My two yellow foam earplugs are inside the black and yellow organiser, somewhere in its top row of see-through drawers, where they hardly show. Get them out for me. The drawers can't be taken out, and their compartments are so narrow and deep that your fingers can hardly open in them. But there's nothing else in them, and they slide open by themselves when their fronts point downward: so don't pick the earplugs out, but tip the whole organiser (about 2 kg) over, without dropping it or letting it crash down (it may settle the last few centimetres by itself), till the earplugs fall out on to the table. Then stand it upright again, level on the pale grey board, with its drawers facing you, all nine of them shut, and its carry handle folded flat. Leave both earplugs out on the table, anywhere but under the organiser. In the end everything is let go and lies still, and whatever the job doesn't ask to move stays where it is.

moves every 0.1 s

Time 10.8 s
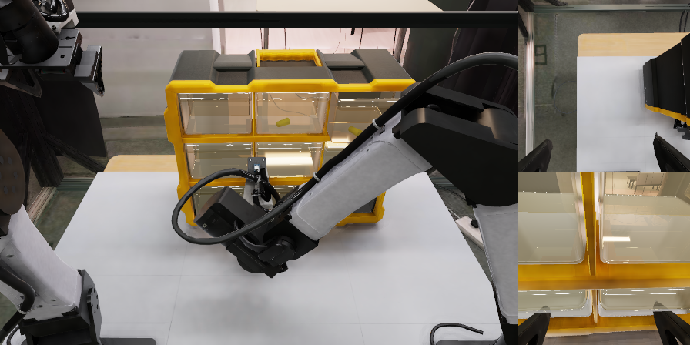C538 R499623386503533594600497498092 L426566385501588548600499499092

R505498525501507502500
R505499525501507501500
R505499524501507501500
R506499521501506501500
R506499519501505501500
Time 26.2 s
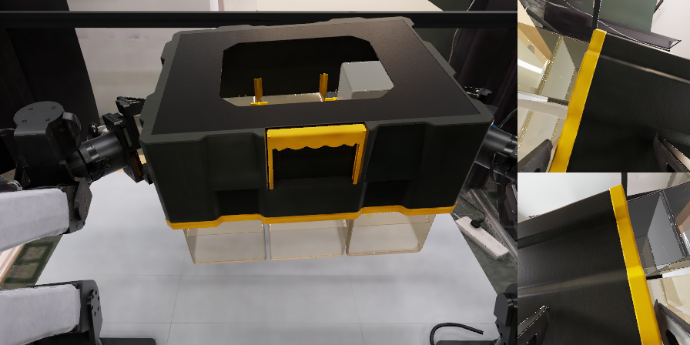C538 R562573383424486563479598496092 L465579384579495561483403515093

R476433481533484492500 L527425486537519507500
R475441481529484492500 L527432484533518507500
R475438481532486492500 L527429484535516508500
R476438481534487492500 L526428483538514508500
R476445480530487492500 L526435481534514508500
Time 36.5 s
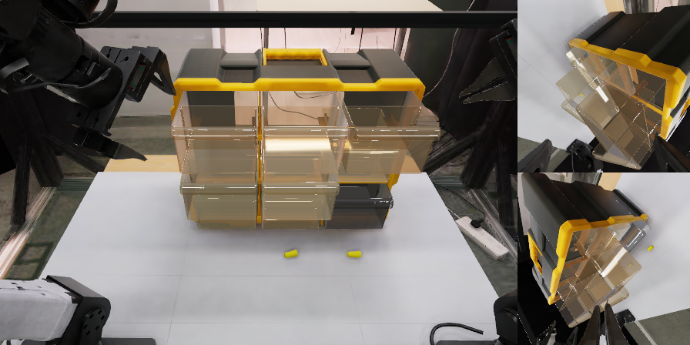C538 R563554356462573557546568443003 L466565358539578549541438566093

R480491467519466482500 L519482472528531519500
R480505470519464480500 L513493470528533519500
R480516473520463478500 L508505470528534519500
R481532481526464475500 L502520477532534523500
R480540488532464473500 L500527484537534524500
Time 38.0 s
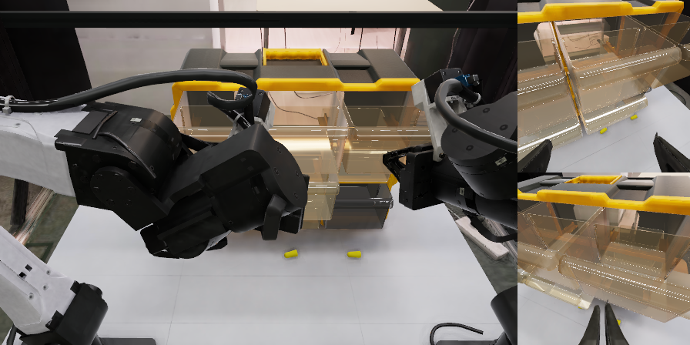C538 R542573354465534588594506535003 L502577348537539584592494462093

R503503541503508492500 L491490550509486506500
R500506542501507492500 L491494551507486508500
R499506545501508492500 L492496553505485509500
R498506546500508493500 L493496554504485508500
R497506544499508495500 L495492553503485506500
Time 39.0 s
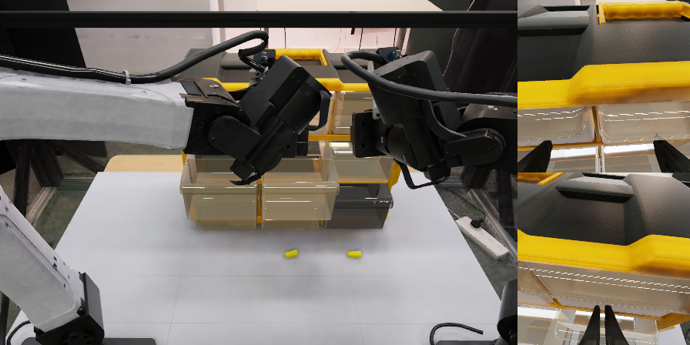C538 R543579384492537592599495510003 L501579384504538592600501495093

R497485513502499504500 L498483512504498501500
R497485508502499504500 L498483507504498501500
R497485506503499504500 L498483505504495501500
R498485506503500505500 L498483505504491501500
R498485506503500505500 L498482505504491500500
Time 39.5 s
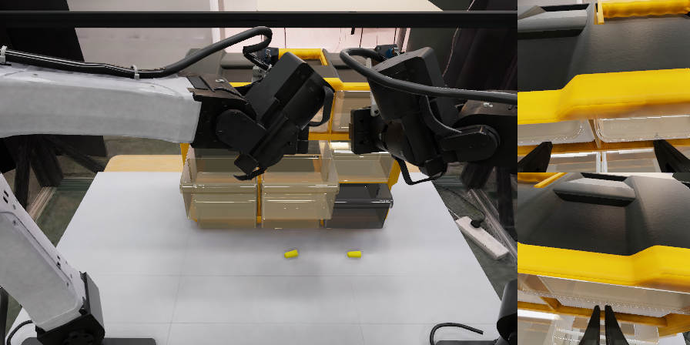C538 R543579386492537592599494510003 L501580386501539592600504497093

R498486505502500504500 L498482504505493498500
R498486505502500504500 L498481503506495497500
R498485505503500504500 L498481504506495497500
R498485505503500504500 L497481504506495498500
R498485505502500504500 L497481504506495498500
R498486505502500504500 L497481504506495498500
R498485505503500505500 L497481504506495498500
R498485505503500505500 L497481504506495498500
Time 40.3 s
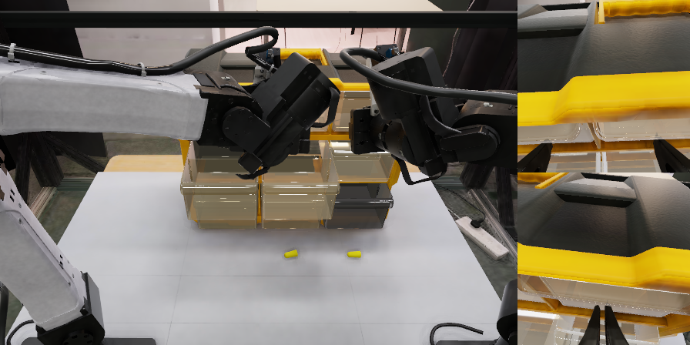C538 R543579386492537592599495511003 L501580386499540592600504499093

R498486505502500504500 L497481504506495497500
R499486505502500504500 L497481504506496497500
R499486505502500504500 L497482504506496497500
R499486505502500504500 L497482504506496498500
R498486505502500504500 L497482503506496498500
R499486505502500504500 L497482503506496498500
R499486505502500504500 L497482504506496498500
R499486505502500504500 L497482504506496498500
R499486505502500504500 L497482504506496498500
R499486505502500504500 L497482503506496498500
R499487504502500504500 L497482503505496498500
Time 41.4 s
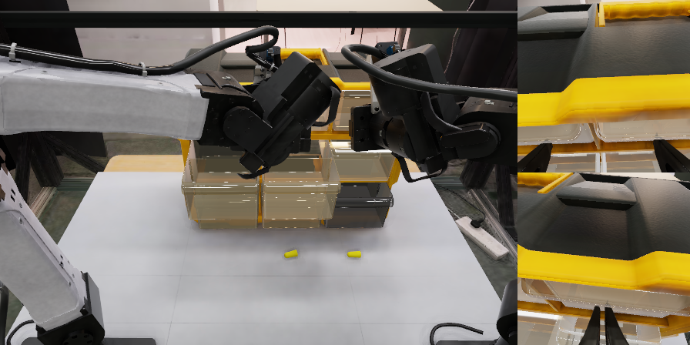C538 R542578387491537592599496511003 L501579386499539592600503499093

R499488503503500503500 L496483503505496498500
R500491502502501502500 L496485502505496499500
R500493502 L496487502504496499500
R500493502 L496487502504496499500
R501494502 L496487502504497499500
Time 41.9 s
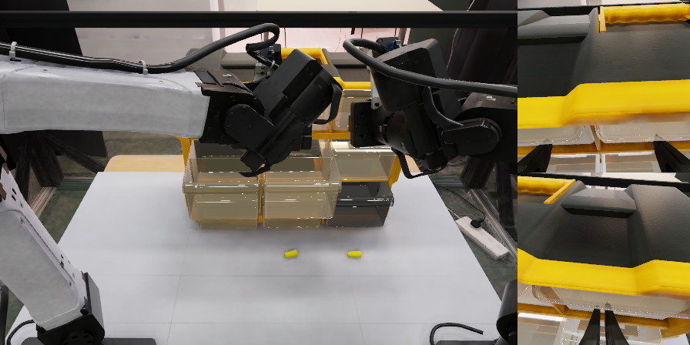C538 R542577387490537593599497511003 L501578386499538592600503500093

R501495502 L496487502504497499500
R501495502 L496487502504497499500
R501495486502498501500 L496487486504504499500
R502494470502496501500 L496486469504510499500
R504494454502492501500 L494486451504515499500
R507497448501491502500 L494490440503518501500
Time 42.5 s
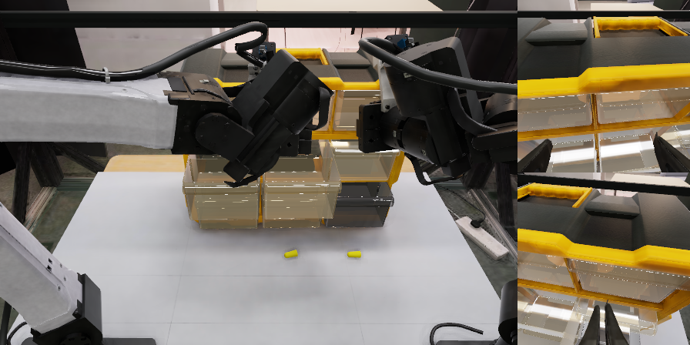C538 R541572377481535592598498521003 L502574376511536593599498489093

R509505447500491501500 L494498437502518504500
R509511447500491500500 L494503437501518504500
R508514451501492500500 L495505442501516502500
R509514457501494501500 L494505448502514499500
R510515464501497502500 L494509455502511498500
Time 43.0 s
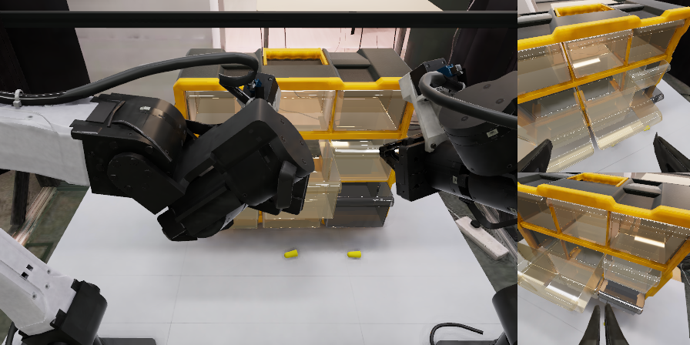C538 R542574354463537585591496541003 L502575350535537586592503461093

R508517469502498503500 L493512460502509498500
R507520475502500506500 L493519468501507498500
R506525479502501507500 L493524473501506497500
R506540488502502506500 L492536483502503498500
R504550494502503506500 L492544490
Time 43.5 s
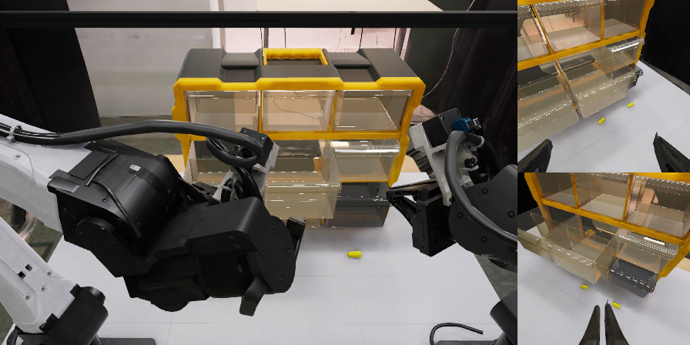C538 R542584343456537582588497548003 L501585337545537581587501451093

R505549505502505504500 L493544502
R506543511503506502500 L493540510502497500500
R507533519504506499500 L492531519503495504500
R509529524504506495500 L491524525504494506500
R509521529504506492500 L492517531503492507500
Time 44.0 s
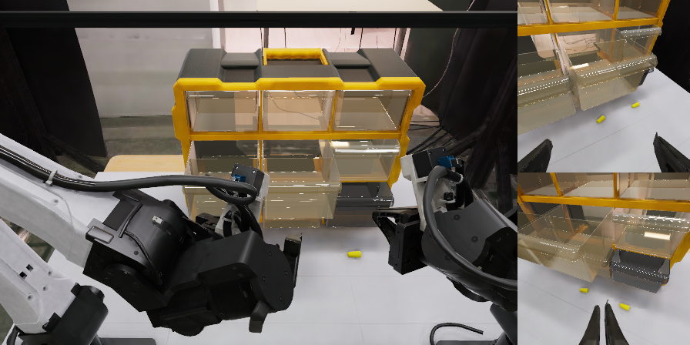C538 R541595347459533585591509540003 L502597342543534584590493457093

R507519531504505489500 L491513535503492509500
R505518535503506488500 L493511541502491510500
R505520538501506486500 L493511545501490511500
R503522543500507485500 L493512551500489512500
R501524545498507486500 L495510554500488511500
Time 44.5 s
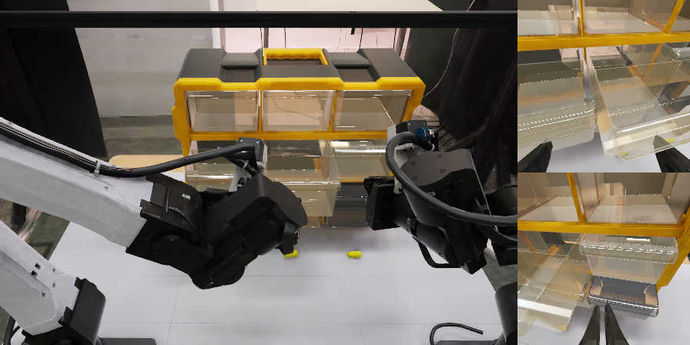C538 R542595367477530593597507522003 L500599363522533592598495479093

R500523545497507488500 L497506555499488509500
R499519544497507491500 L499502555499487507500
R497509536498505495500 L500500545499490506500
R497504528499503497500 L500500536499493505500
R497500520 L501499525500497504500
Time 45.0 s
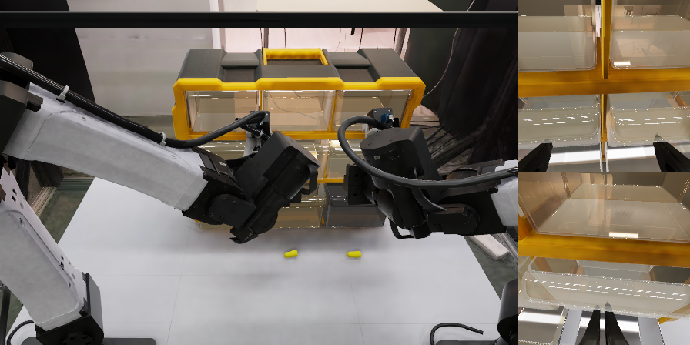C538 R543601384491534593599499510003 L500601384503534594600499497093

R498501516 L501498519
R498501509 L501498510499501503500
R498501503 L502498505499502503500
R498501501 L502498504499498502500
L502498503499495502500
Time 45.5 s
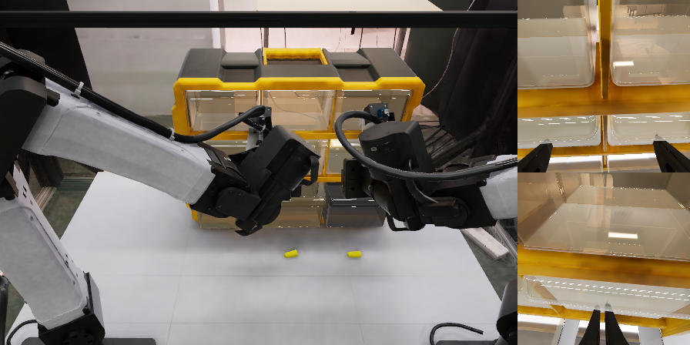C538 R543601387491535593599498510003 L500601387500535594600502499093

L502497503500495501500
L502496502501496499500
R500500484500497500500 L500495485501504499500
R501499468500495500500 L500494467501512499500
R503499452500491500500 L498495447501518500500
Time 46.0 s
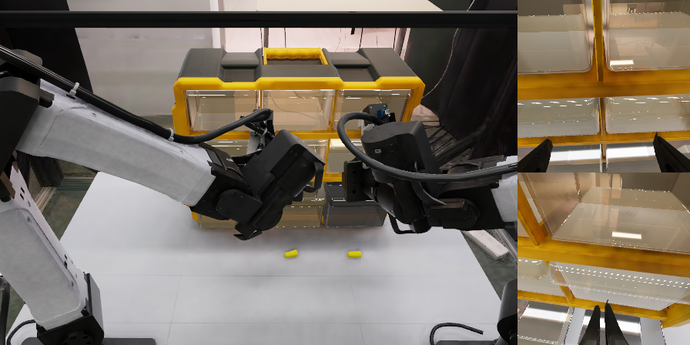C538 R541599382485535592599498517003 L500601381504535594600500496093

R508504444500490500500 L499496436501521501500
R511515443500490500500 L499505435500521502500
R512520446501491501500 L496513437500519503500
R512535458501498500500 L494527452501509502500
R513546471501504501500 L493538467
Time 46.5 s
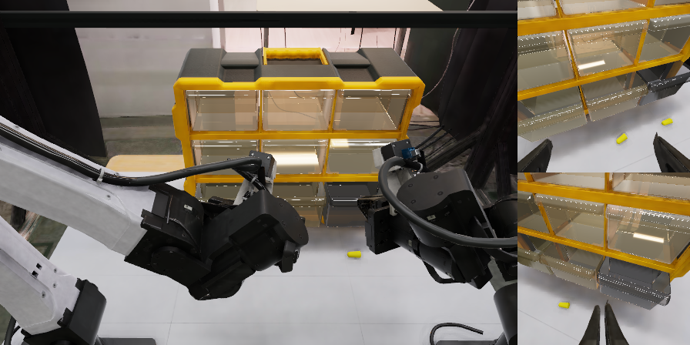C538 R539602359466535587593499536003 L502605356529536589595502468093

R514553489501511500500 L491545489502492500500
R515554501501515500500 L490547503502487499500
R515544510502515500500 L491536512502486498500
R516537513502513499500 L490529516502488498500
R517528517502510498500 L490518521502490498500
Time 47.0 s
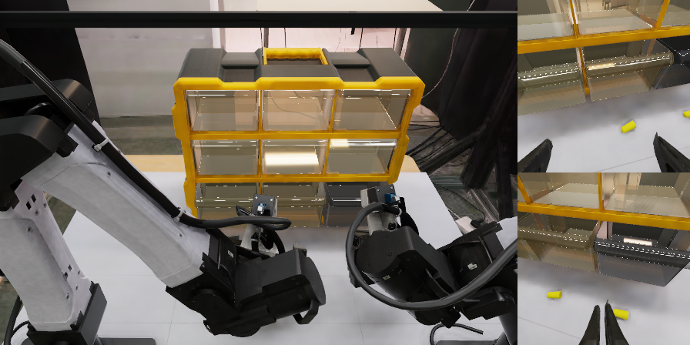C538 R538618359475535590597501526003 L502620357519537591598501480093

R518523520502508496500 L489514523502493501500
R517519526501506494500 L488510529502494505500
R515517530500504491500 L488509534501495508500
R512517537499503489500 L489509542500496511500
R510517541498502489500 L490509547499496512500
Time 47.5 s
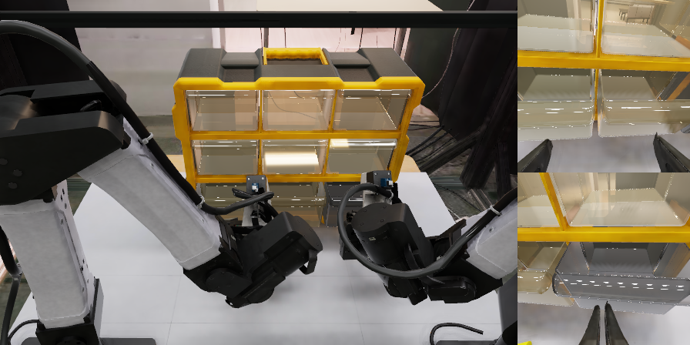C538 R542621375488532594599506511003 L501622374507533594600491495093

R505514536497500490500 L493510542498498513500
R499508530498499492500 L498507534497500511500
R497505521498498495500 L501503525498502508500
R498505515498497496500 L502502519498503506500
R499503507499497497500 L502502510499503506500
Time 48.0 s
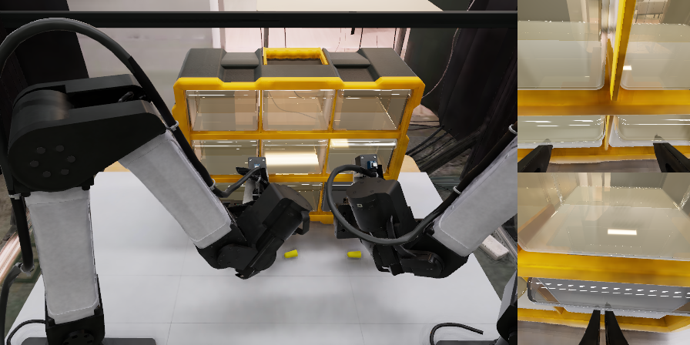C538 R543624387492534594600500508003 L499624386501534594600497499093

R499503501499498498500 L503502504499503505500
R499503499 L503501502499500504500
R500503499 L502501502499497503500
R501503499 L502500502499497502500
R501503498 L501499502
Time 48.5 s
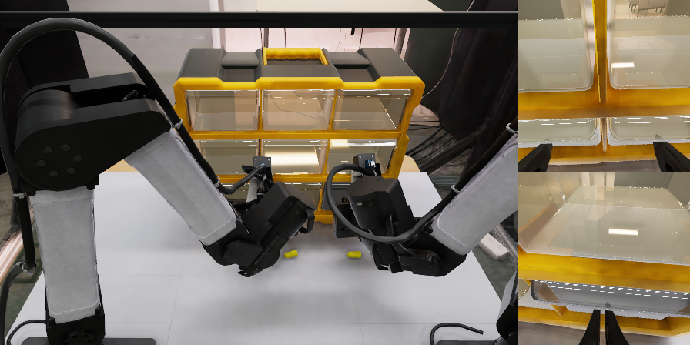C538 R542624387491535593599499510003 L500625387500536593600501499093

R501502498 L500498502
R501502498 L500498502
R501502498 L500498502
R501502498 L500497502
R501502499 L500497502
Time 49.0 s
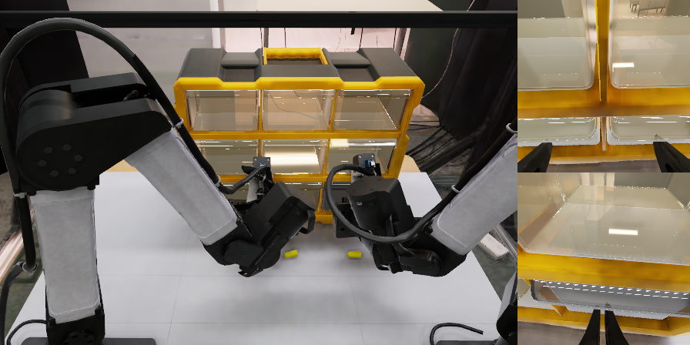C538 R542624387491535593599499510003 L500625387500536593600501500093

R501502499 L500497502
R501502499 L500497502
R501502499 L500497502
R502502499 L500497502
R502502499 L500497502
R501502499 L499498502
R502502499 L500498502
R501502499 L500497502
R501502499 L500497502
R502502499 L500497502
R501501499 L499497502
R501502499 L499497502
R501501499 L500497502
R501501499 L500497502
R502501499 L500497502
R501501499 L500497502
R501501499 L499497502
R501501499 L499497502
R502501489500499499540 L500497492501502501500
R502501480500499499540 L500498483501505501500
R509497465500498500540 L499494466501507502500
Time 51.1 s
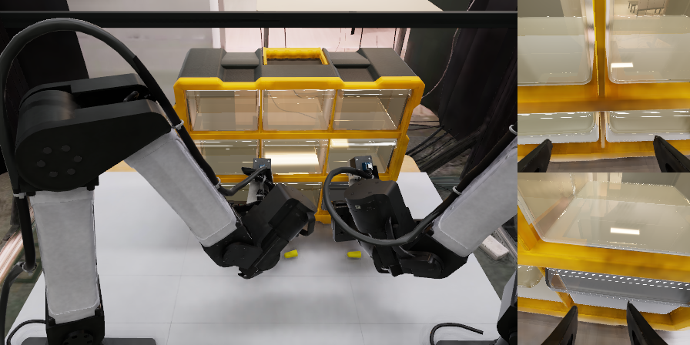C538 R541624384488536592599497514048 L500625385502536593600501498093

R516492454501498501540 L497490451501508502500
R522479452502497502537 L497474446502510500500
R524468456503497504518 L495463449503510497500
R524455466503495506505 L495451457503511495500
R523449473503494507500 L495445464503512495500
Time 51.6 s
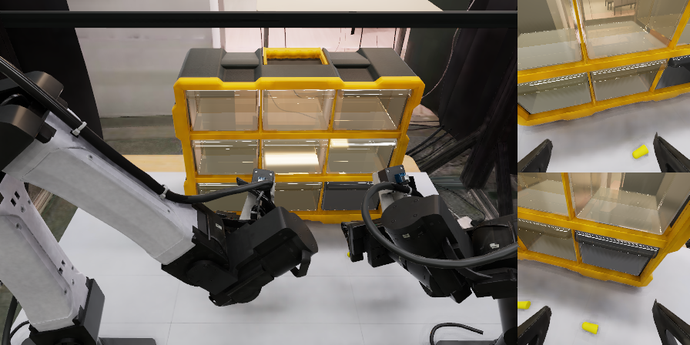C538 R547616366480539590597493525091 L501616365516537591598504481093

R512461486503497507500 L495462479502508497500
R501472496504499509500 L498479490502504497500
R500491500502501503500 L500492496
R502497500 L500495497
R502497500 L499495497
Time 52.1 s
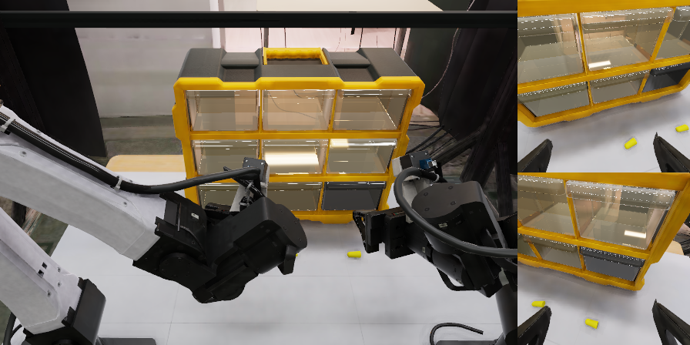C538 R549607363474535590596498529091 L500607361523536590597500475093

R502497500 L499495497
R502497500 L499495497
R502497500 L499495497
R502497500 L499495497
R502497500 L499495499
R501497500 L499496500
R501498500 L500497500
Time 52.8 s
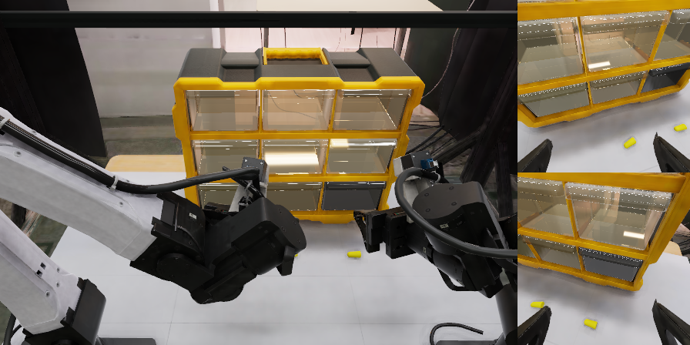C538 R549606363475535590596498528091 L500607360524535591597500475093

hold
hold
hold
hold
hold
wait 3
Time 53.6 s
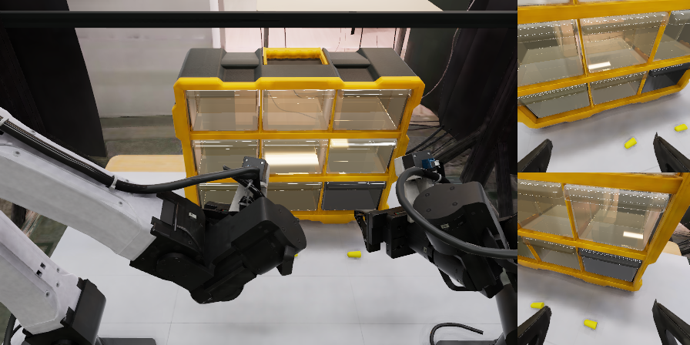C538 R550606363475534591596498527091 L500606360524535591597501474093

hold
hold
hold
hold
hold
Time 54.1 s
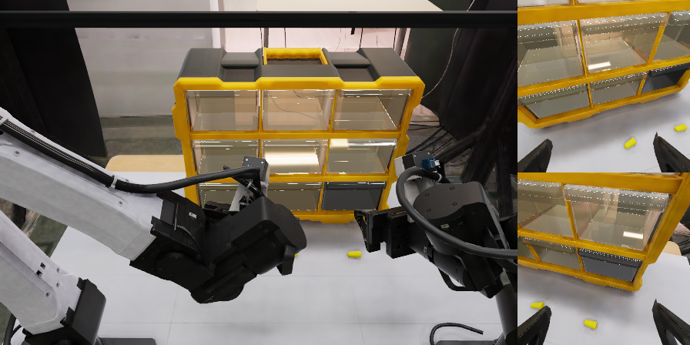C538 R550606363475534591596498527091 L500606360524535591597501474093

hold
hold
hold
hold
hold
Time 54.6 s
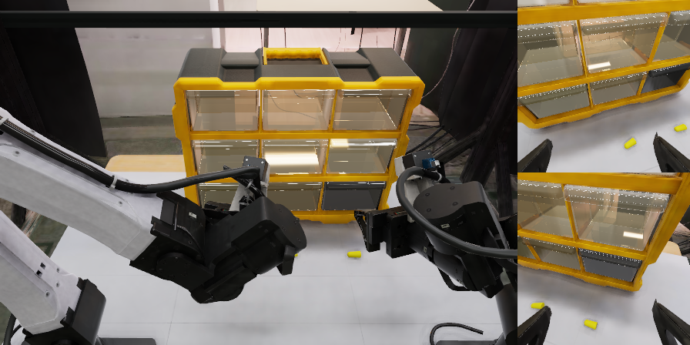C538 R550606363475534591596498527091 L500606360524535591597501474093

hold
hold
hold
hold
hold
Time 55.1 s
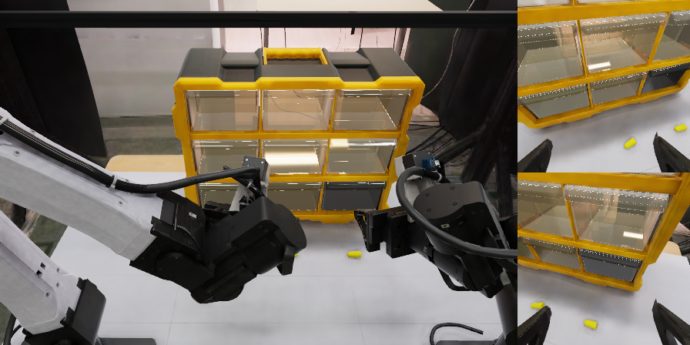C538 R550606363475534591596498527091 L500606360524535591597501474093

done
